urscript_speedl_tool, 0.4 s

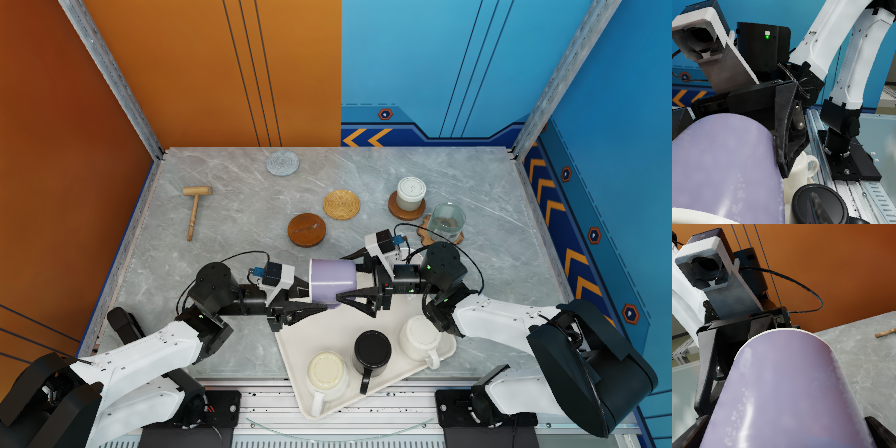R 9 634 290, -100 -1 0, -1 30 96, 84. L -31 628 247, 100 -1 0, 0 -7 -100, 28. Camera 847, 0 84 55, 100 0 0

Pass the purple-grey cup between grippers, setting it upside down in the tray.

speedl(in_tool([0.001, -0.001, 0.000, 0.01, 0.00, -0.01]), a=5) # right
rq_move(139) # right
speedl(in_tool([-0.002, -0.006, -0.057, 0.01, 0.00, -0.02]), a=5) # left
rq_move(174) # left
